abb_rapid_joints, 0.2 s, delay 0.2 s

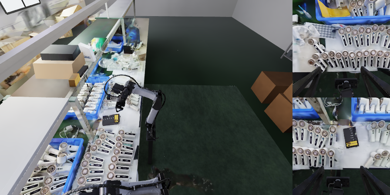R joints -7 76 93 -82 -3 -8, 275 -316 296, 42 0 -91, 2 -100 1, 83. L joints 13 77 97 -84 6 12, 273 335 312, 45 -1 -89, 0 -100 1, 93. Camera 18 457 1137, 3 -73 -68, -100 -4 0
T_ROB_R: MoveAbsJ [-7.0,76.4,93.5,-82.2,-2.9,-8.0], vmax, fine, tool0;
T_ROB_R: g_MoveTo 83.2;
T_ROB_L: MoveAbsJ [13.3,77.2,97.4,-84.2,6.4,11.8], vmax, fine, tool0;
T_ROB_L: g_MoveTo 93.2;

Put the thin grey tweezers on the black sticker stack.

T_ROB_R: MoveAbsJ [19.7,71.6,80.1,-77.2,7.9,18.3], vmax, fine, tool0;
T_ROB_R: g_MoveTo 52.8;
